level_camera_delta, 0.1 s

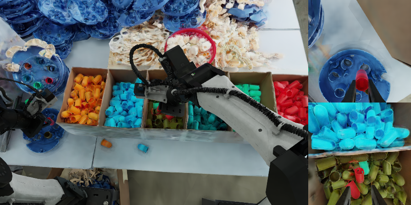R 1 631 244, -37 92 13, 13 -9 99, 31. L -402 699 213, 20 95 24, 76 1 -65, 18. Camera 777, -4 93 37, 100 4 0

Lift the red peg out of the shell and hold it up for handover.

R496518505499497501496 L500500500500500500497
